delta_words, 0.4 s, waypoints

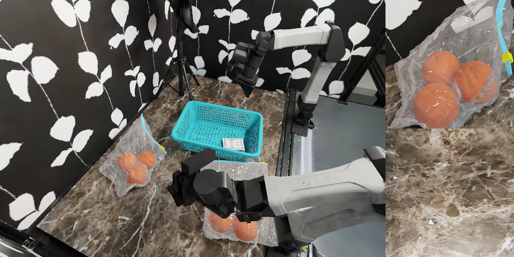R 270 539 781, -19 98 9, 42 -1 91, 21. L -50 531 293, -69 33 64, 72 23 66, 39. Camera 677, 0 70 71, 100 0 0

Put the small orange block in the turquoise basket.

R left 28 up 19 near 118 ccw 12 tipleft 2 close 21 L tipaway 0 close 1
